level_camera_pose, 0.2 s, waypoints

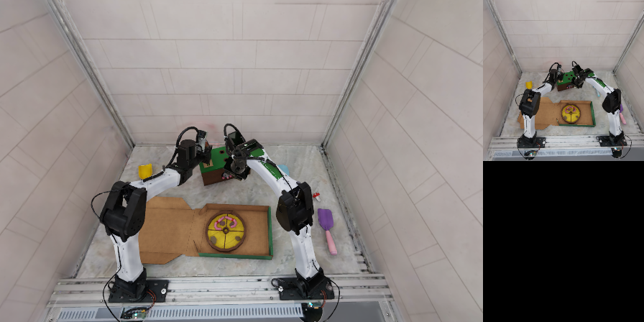R -35 733 534, -28 93 22, -89 -34 30, 33. L -154 698 676, 33 30 89, -93 -5 36, 29. Camera 893, 1 77 64, 100 -1 0
R491683383472593522411466530033 L462675419533530589407495536029

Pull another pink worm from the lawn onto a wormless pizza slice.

R493669398459581543410456497034 L462675419532530590407495535030
